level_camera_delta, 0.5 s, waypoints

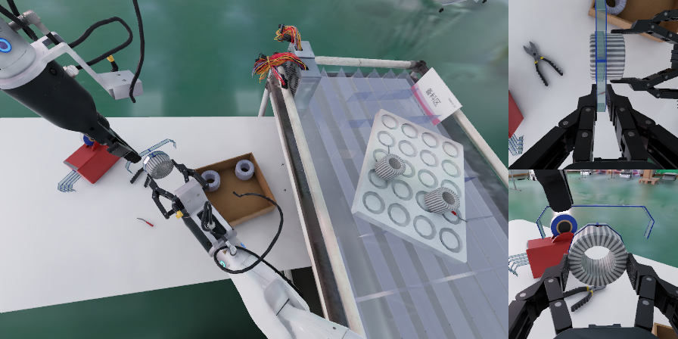R -153 524 264, -67 11 73, 74 -1 67, 62. L -202 464 262, 27 96 5, 68 -15 -72, 10. Camera 717, 14 87 47, 99 -15 0

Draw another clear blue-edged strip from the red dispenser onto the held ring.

R500500500500500500483 L501516501503501500494
